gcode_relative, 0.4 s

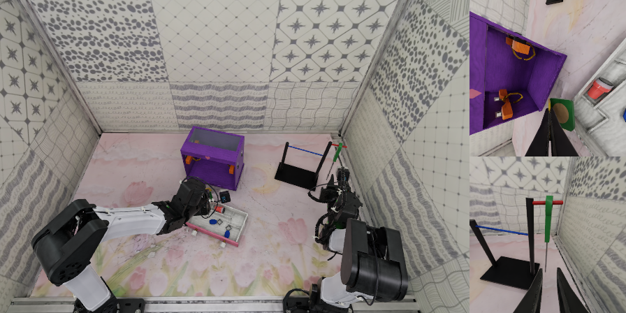R 370 -410 161, 96 -25 -11, -24 -97 11, 21. L 355 38 100, 75 -29 -60, -66 -19 -73, 2. Camera -117 -56 884, 63 -1 -78, -1 -100 1

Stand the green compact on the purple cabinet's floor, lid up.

T1 G91 G1 X0.0 Y0.0 Z0.0 A0.0 B0.0 C0.0 S21.8
T2 G91 G1 X7.7 Y11.7 Z1.1 A0.6 B-0.7 C-4.9 S0.0
